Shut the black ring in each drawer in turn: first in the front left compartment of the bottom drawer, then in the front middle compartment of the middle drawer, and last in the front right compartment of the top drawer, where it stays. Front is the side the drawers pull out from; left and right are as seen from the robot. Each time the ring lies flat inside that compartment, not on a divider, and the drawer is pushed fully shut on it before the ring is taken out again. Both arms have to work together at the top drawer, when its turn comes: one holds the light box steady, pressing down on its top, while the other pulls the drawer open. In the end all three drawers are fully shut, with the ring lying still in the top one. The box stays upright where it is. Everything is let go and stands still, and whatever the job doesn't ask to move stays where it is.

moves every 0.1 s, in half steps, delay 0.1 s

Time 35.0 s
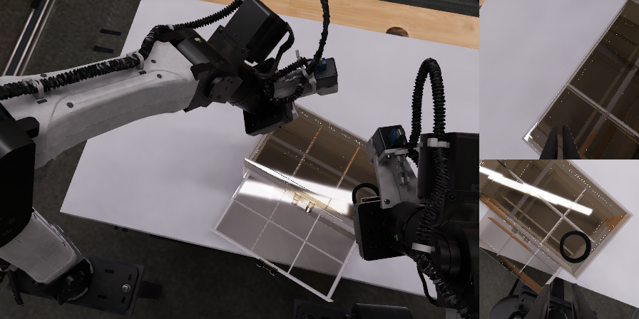C570 R550641283486594531598507520023 L525651323560579510514502401006

R528488585548434505500 L486518490494500508500
R502474569548448499500 L486518490494498508500
R491466554543464496500 L486516490494498508500
R494470546535478497500 L486518490494498508500
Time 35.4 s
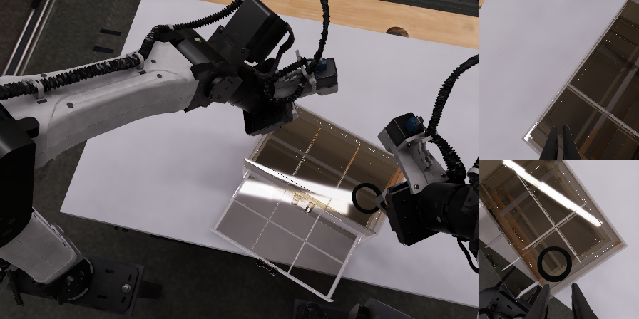C570 R554643288474591533590510541023 L525651323560579510514502401006

R497474543531484498500 L486518490494500508500
R499474540531488498500 L486516490494500508500
R502476537527492497500 L486518490494500508500
R503480528520496497500 L486516490494498508500
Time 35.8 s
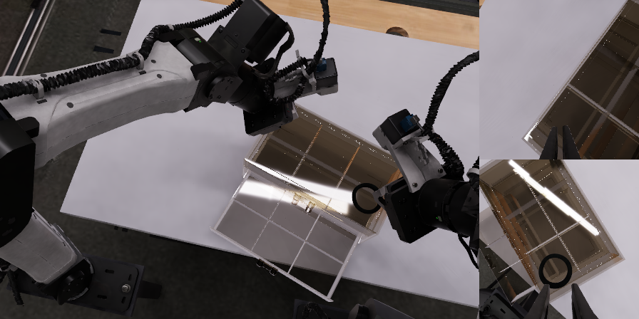C570 R553641291472588539588507548023 L525651323560579510514502401006

R504488520512500498500 L486516490494498508500
R504494513508502497500 L486518490494500508500
R504496507 L486516490494500508500
L486516490494500508500
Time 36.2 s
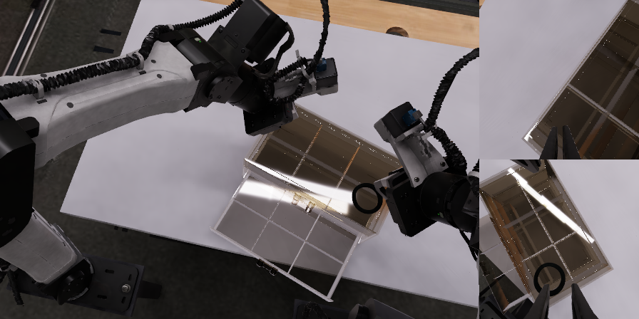C570 R554639293473585544587503549023 L525651323560579510514502401006

L486516490494498508500
R501504496 L486516490494498508500
R501504496 L486516490494498508500
R501504496 L486516490494500508500
R501504496 L486516490494500508500
R501504496 L486516490494500508500
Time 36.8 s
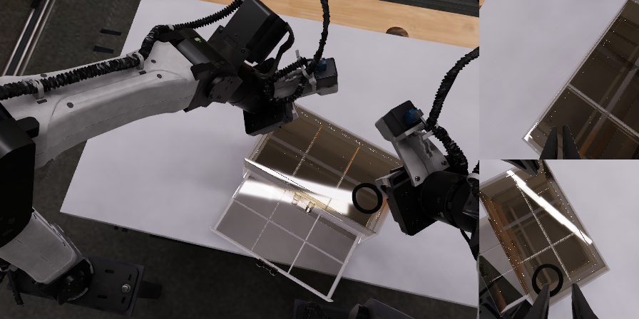C570 R554639294473585545587502549023 L525651323560579510514502401006

R501504496 L486516490494498508500
R501504496 L486516490494498508500
R501504497 L486516490494500508500
R499504498 L486516490494500508500
R501504497 L486518490494500508500
R501504497 L486516490494498508500
R501504497 L486516490494498508500
R504518492 L486516490494500508500
R507530489 L486516490494500508500
R508540491 L486516490494500508500
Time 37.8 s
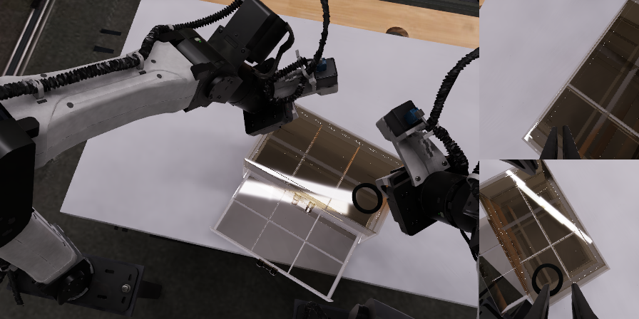C570 R554641293473586544588504547023 L525651323560579510514502401006

R505540496 L486516490494498508500
R503534503504494499500 L486516490494498508500
R502534506506494498500 L486516490494500508500
R503532508506494498500 L486516490494500508500
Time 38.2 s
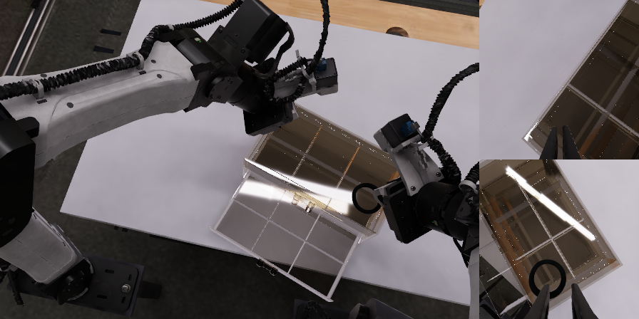C570 R555646291473586542589505546023 L525651323560579510514502401006

R501530508506494498500 L486516490494500508500
R501524508506496498500 L486516490494498508500
R501520508506496498500 L486516490494498508500
R500514506504496499500 L486516490494500508500
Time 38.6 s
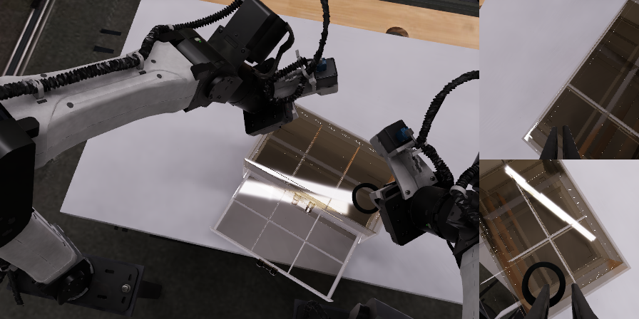C570 R555650291473586543589505546023 L525651323560579510514502401006

R500508506504496499500 L486516490494500508500
R499506504 L486516490494500508500
R499506503 L486516490494498508500
R498508501 L486516490494498508500
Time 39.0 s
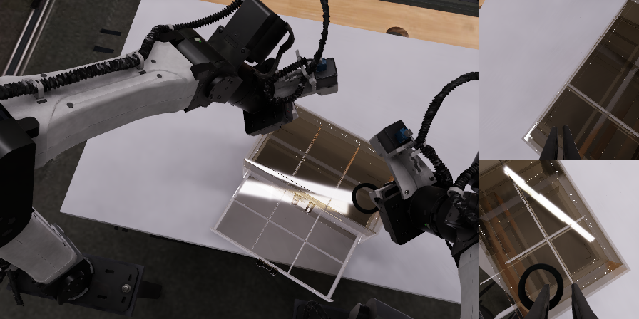C570 R555651292474586544589504546023 L525651323560579510514502401006

R498506501 L486516490494498508500
R498504501 L486516490494500508500
L486516490494500508500
L486516490494500508500
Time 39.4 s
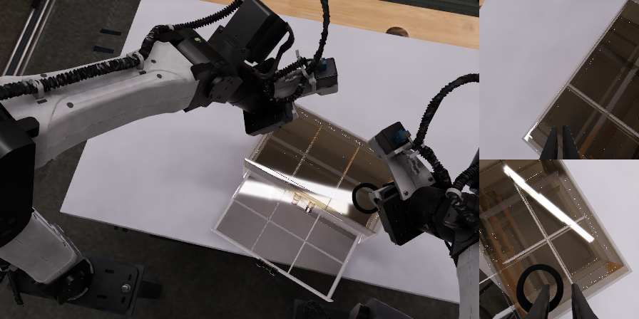C570 R555651292474586544588503547023 L525651323560579510514502401006

L486516490494498508500
L486516490494498508500
R498500501501500502477 L486516490494500508500
R498500501501500502477 L486516490494500508500
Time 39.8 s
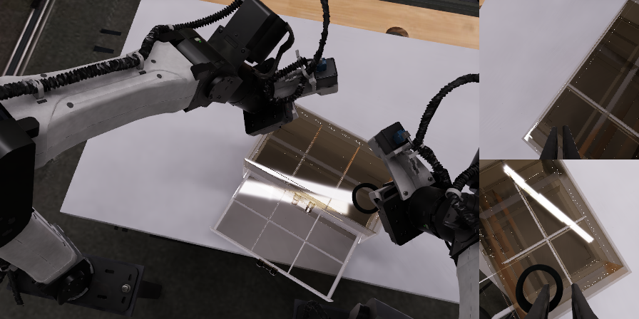C570 R555651292474586544588502548007 L525651323560579510514502401006

R498500501501500502493 L486516490494500508500
R498500501501500502494 L486516490494498508500
R500500500501500502494 L486516490494498508500
L486516490494500508500
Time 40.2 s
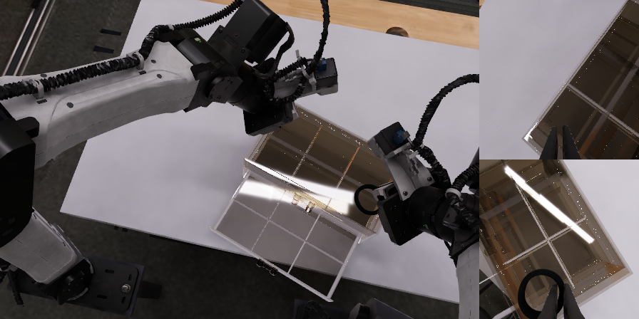C570 R555651292473586544588503548007 L525651323560579510514502401006

L486518490494500508500
R498494501 L486516490494500508500
R499486498 L486516490494498508500
R500468500501500497494 L486516490494498508500
R499452498503500497494 L486516490494500508500
R497420499507500496494 L486516490494500508500
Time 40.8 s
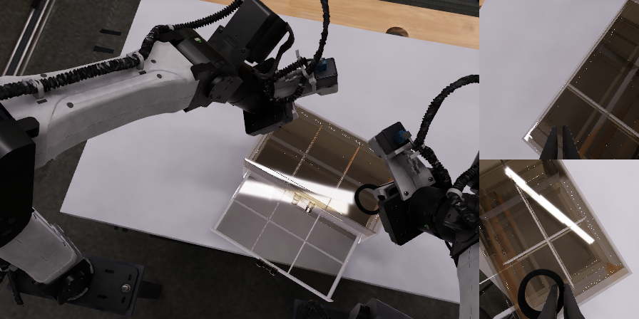C570 R555650293473585545588502548007 L525651323560579510514502401006

R494398494509500495494 L486516490494500508500
R450398483506500498494 L486518490494498508500
R410412471 L486516490494498508500
R375446460494504506494 L486516490494500508500
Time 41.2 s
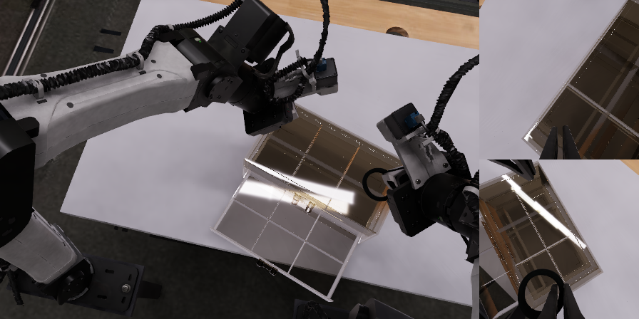C570 R548636294472582550585496553007 L525651323560579510514502401006

R375472460490514508494 L486518490494500508500
R384486469490526508494 L486516490494500508500
R392492481491534505494 L486516490494498508500
R396492499497540505494 L486516490494498508500
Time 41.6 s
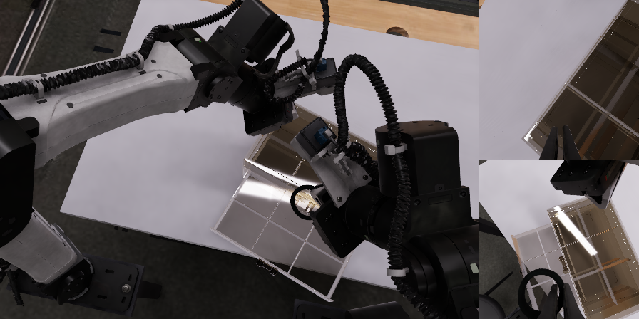C570 R525633285464583542578502563007 L525651323560579510514502401006

R394490512504544505494 L486516490494500508500
R417528528508544504494 L486516490494500508500
R435560539512542504494 L486516490494500508500
R468582544512538504494 L486516490494498508500
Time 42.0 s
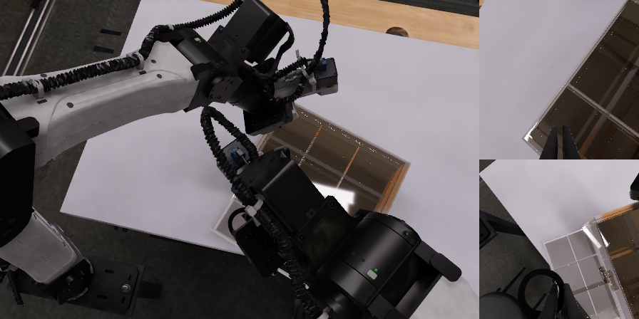C570 R506642281469588537581504559007 L525651323560579510514502401006

R486584540514528504494 L486516490494498508500
R487558538515520506494 L486518490494498508500
R487538536516514505494 L486516490494500508500
R486522534517512507494 L486516490494500508500
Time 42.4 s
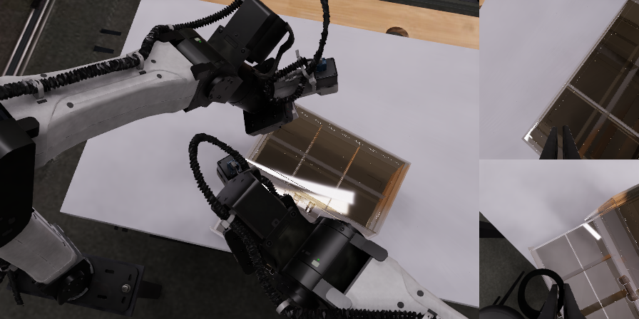C570 R506658282475589537585503552007 L525651323560579510514502401006

R489520531516510505494 L486518490494500508500
R492520528514510504494 L486516490494498508500
R494522525514510504494 L486516490494498508500
R496516525514510504494 L486516490494500508500
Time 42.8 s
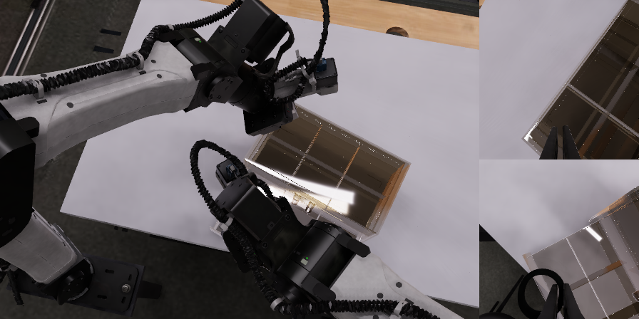C570 R505664283474589538586503552007 L525651323560579510514502401006

R496510525514510504494 L486516490494500508500
R496498525514510504494 L486516490494500508500
R496490525513510502494 L486516490494498508500
R499488522513510500494 L486518490494498508500
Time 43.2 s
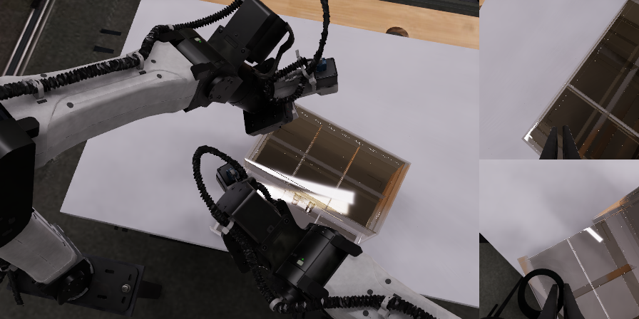C570 R504666283473588539586504551007 L525651323560579510514502401006

R501488521513510500494 L486516490494498508500
R500488519511510501494 L486516490494500508500
R500488519511508501494 L486516490494500508500
R501490516508508499494 L486516490494500508500
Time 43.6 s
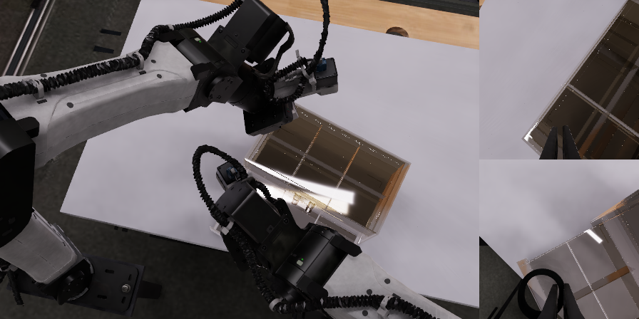C570 R504666284473587541587503550007 L525651323560579510514502401006

R502492512506506500494 L486516490494498508500
R500494506 L486516490494498508500
R497496505 L486516490494500508500
R496496501 L486516490494500508500
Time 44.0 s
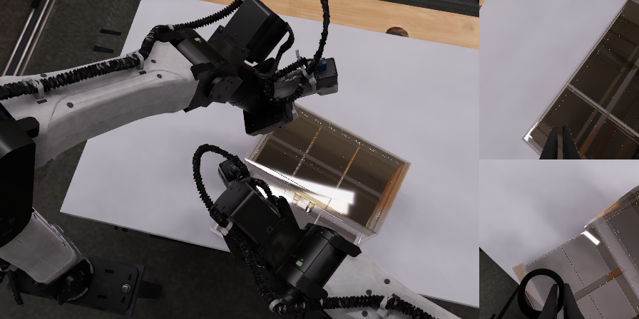C570 R505665285475586544588501548007 L525651323560579510514502401006

R498496501 L486516490494500508500
L486516490494498508500
L486516490494498508500
L486516490494500508500
L486516490494500508500
L486516490494500508500
L486516490494498508500
L486516490494498508500
L486516490494500508500
L486516490494500508500
L486516490494500508500
R504498501503500503494 L486516490494498508500
R511498501504500505494 L486516490494498508500
R515496499506500506494 L486516490494500508500
R516502499506500506494 L486516490494500508500
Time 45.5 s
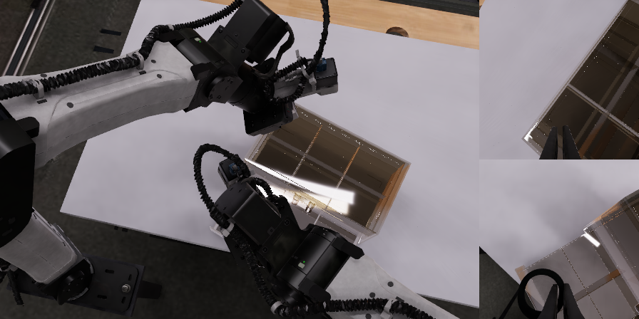C570 R504663286472584547588503547007 L525651323560579510514502401006

R515526495 L486516490494500508500
R511544494 L486516490494498508500
R504554494 L486516490494498508500
R501558497 L486518490494500508500
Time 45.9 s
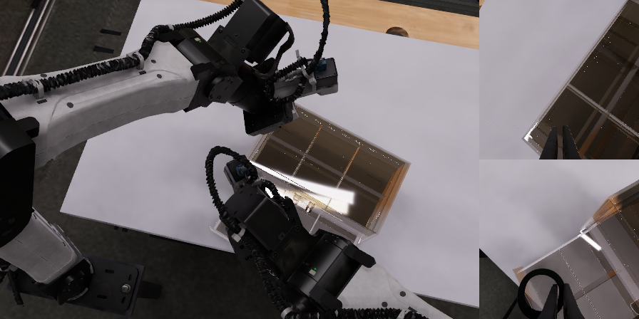C570 R506665286472583548589503546007 L525651323560579510514502401006

R501550497497498499494 L486516490494500508500
R503538495497496499494 L486516490494500508500
R503530495497498497494 L486518490494498508500
R508534491496498495494 L486516490494498508500
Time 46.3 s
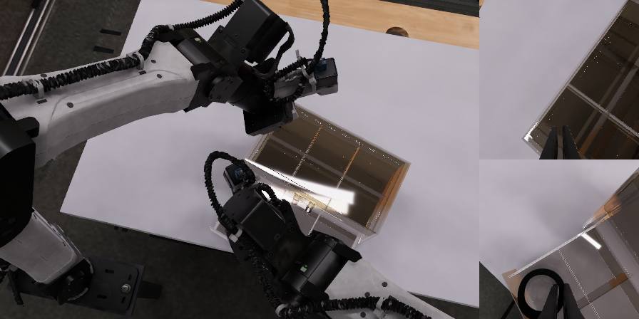C570 R505669287472583548589503546007 L525651323560579510514502401006

R513538487493498492494 L486516490494500508500
R515538487494498494494 L486518490494500508500
R509536489494498494494 L486516490494500508500
R503534489496498495494 L486516490494498508500
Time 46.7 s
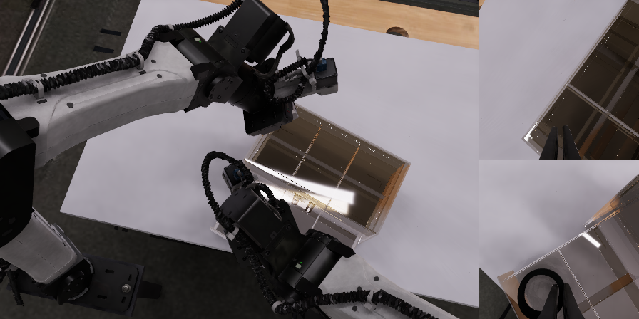C570 R505672286474585546589502546007 L525651323560579510514502401006

R497532491 L486516490494498508500
R496526493 L486518490494500508500
R498522494 L486516490494500508500
R503518495 L486516490494500508500
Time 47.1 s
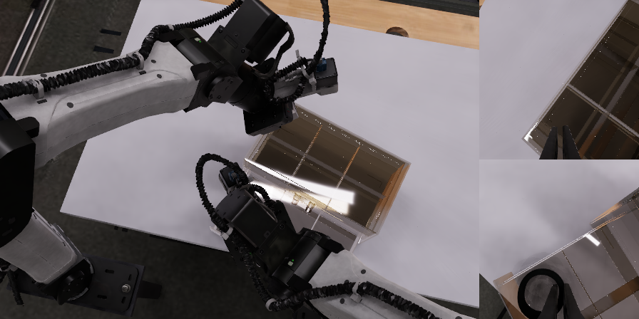C570 R504674286474586545588502548007 L525651323560579510514502401006

R507514496 L486518490494498508500
R509514495 L486516490494498508500
R509516495 L486516490494500508500
R509516495 L486516490494500508500
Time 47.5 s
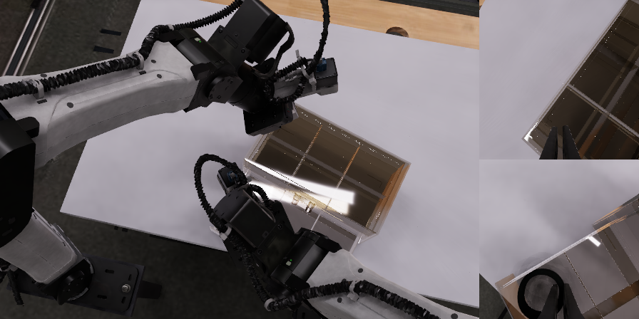C570 R503674286474585545588502547007 L525651323560579510514502401006

R511516494 L486516490494500508500
R511514494 L486516490494498508500
R507508496 L486516490494498508500
R502504499 L486518490494500508500
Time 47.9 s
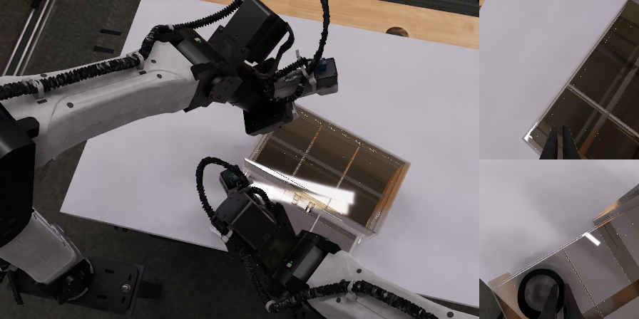C570 R504676286475586545588501547007 L525651323560579510514502401006

L486516490494500508500
L486516490494500508500
L486516490494498508500
L486516490494498508500
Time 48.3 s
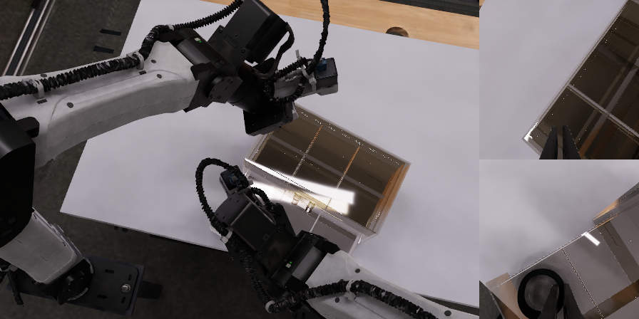C570 R505676286475586545588501547007 L525651323560579510514502401006

R502500499498500501514 L486516490494500508500
R502500499500500500506 L486516490494500508500
L486516490494500508500
L486516490494498508500
L486516490494498508500
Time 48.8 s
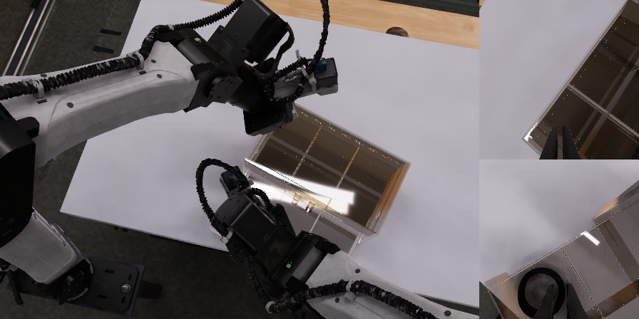C570 R505676285475586545588501547013 L525651323560579510514502401006

L486516490494500508500
L486516490494500508500
L486516490494500508500
L486516490494498508500
R500492500 L486516490494498508500
R500484500 L486516490494500508500
R500472500 L486516490494500508500
R499462498 L486516490494500508500
R499456498 L486516490494498508500
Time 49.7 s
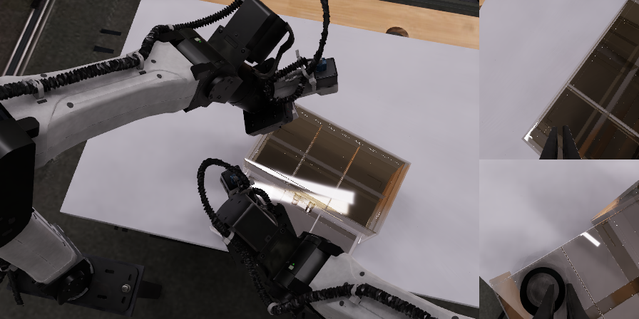C570 R505674285474585546588501547013 L525651323560579510514502401006

R498448501 L486516490494498508500
R500438500495526497500 L486516490494500508500
R505430496492554494500 L486516490494500508500
R511428482490578495540 L486516490494500508500
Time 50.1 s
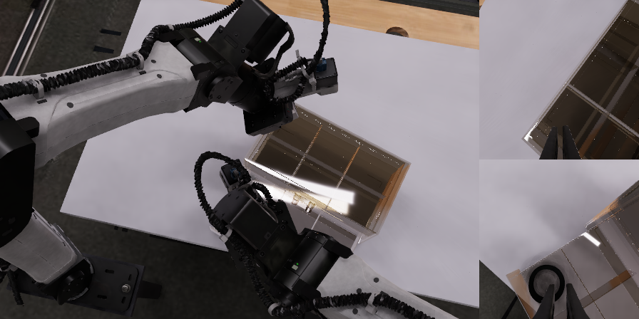C570 R503666286476585547592503540013 L525651323560579510514502401006

R528438470487592494540 L486518490494498508500
R551466449486600490540 L486516490494498508500
R566482438485606486527 L486516490494500508500
R568494431487608487517 L486516490494500508500
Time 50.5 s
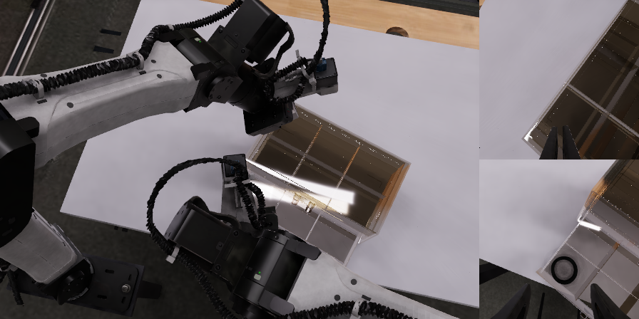C570 R501658280494588548600507501074 L525651323560579510514502401006

R570496430490610489500 L486516490494500508500
R564500441494592489500 L486516490494498508500
R559500451496574489500 L486516490494498508500
R550502466498548488500 L486516490494500508500
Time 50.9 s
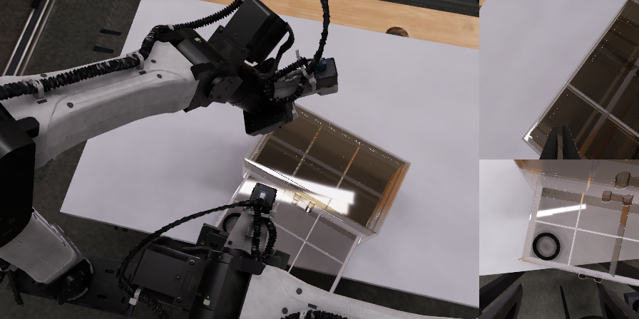C570 R506660271514590541591505458077 L525651323560579510514502401006

R539504477498528488500 L486516490494500508500
R525514479498516488500 L486516490494500508500
R518524479497508484500 L486516490494498508500
R513542477494504483500 L486516490494498508500
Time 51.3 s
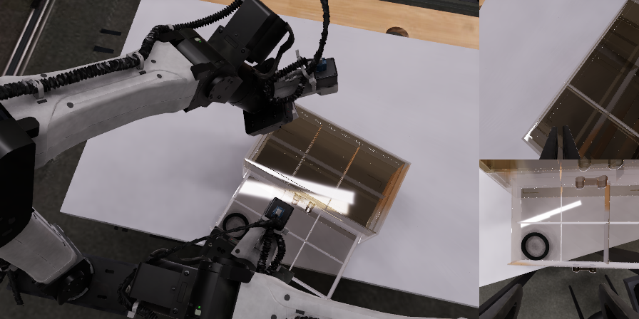C570 R507661269517590541585507448077 L525651323560579510514502401006

R509552478495504485500 L486518490494500508500
R515558480496502489500 L486516490494500508500
R521560482497502492500 L486516490494500508500
R528550489497502492500 L486516490494498508500
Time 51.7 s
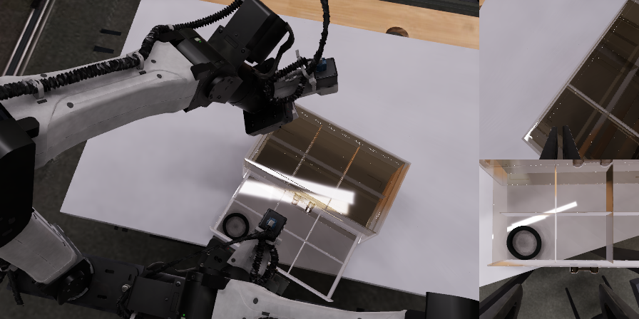C570 R508670267521589540585504448077 L525651323560579510514502401006

R529538492496502493500 L486516490494498508500
R521522493496502493500 L486518490494500508500
R519512494496500493500 L486516490494500508500
R516506492497500491500 L486516490494500508500
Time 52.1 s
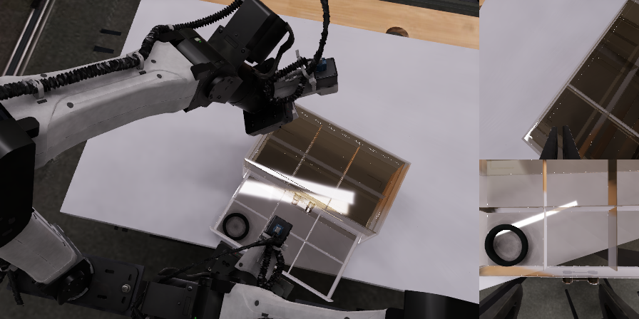C570 R509674266520589540585505447077 L525651323560579510514502401006

R519504494496500489500 L486518490494498508500
R519502494496500489500 L486518490494498508500
R519502494496500489500 L486516490494500508500
R519502494496500489500 L486516490494500508500
R519502494497500491500 L486516490494500508500
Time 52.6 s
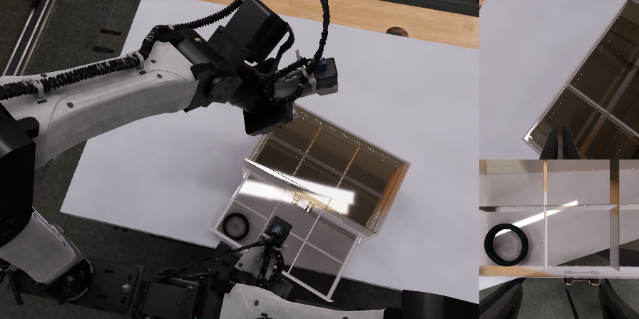C570 R509674266520589540585504447077 L525651323560579510514502401006

R518500496497500491500 L486516490494498508500
R516498497497500492500 L486516490494498508500
R514498497498500494500 L486516490494500508500
R509498497 L486516490494500508500
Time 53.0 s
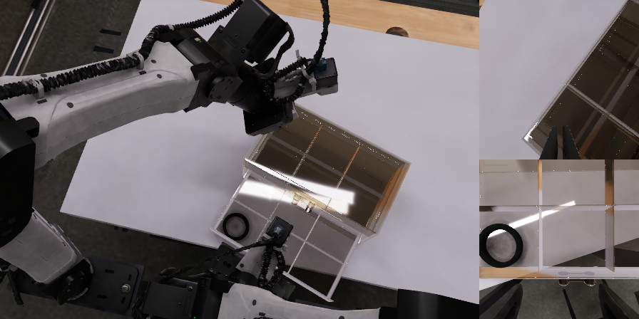C570 R511674266522589539585502447077 L525651323561579510514502401006

R506498498 L486516490494500508500
L486516490494498508500
L486516490494498508500
L486516490494498508500
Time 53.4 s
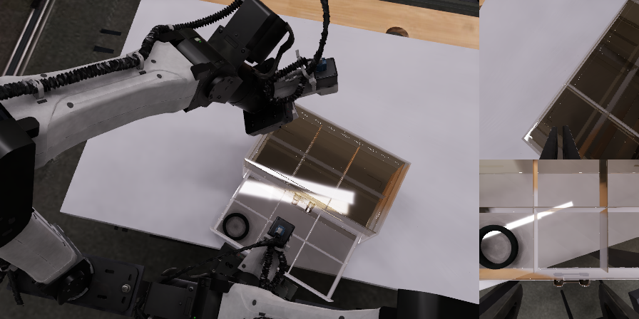C570 R511674265524589539585500447077 L525651323561579510514502401006

L486516490494500508500
R501500502 L484518491494500508500
R502500506 L480516492494500508500
R503500509 L478516492494498508500
R503498514 L477518493494498508500
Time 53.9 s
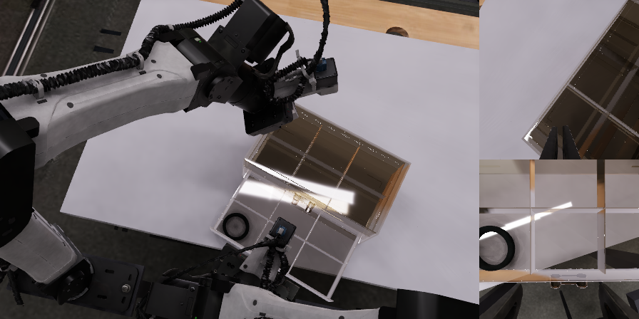C570 R513675266525589538585499447077 L525651323561579510514502401006

R505498522 L477516493494498508500
R504498526 L477518493494498508500
R506500530 L477516493494498508500
R502500531504496505500 L477516493494498508500
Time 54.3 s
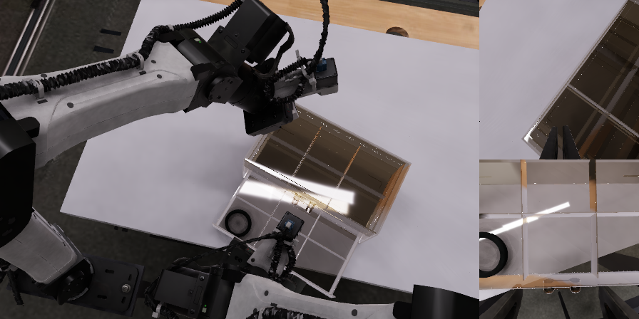C570 R516675268527589537584497446077 L525651323561579510513502401006

R499500534504494507500 L477516495494498508500
R495498535504494507500 L477516495494498508500
R496498539510494505500 L477516493494498508500
R494498540514494504500 L477516495494498508500
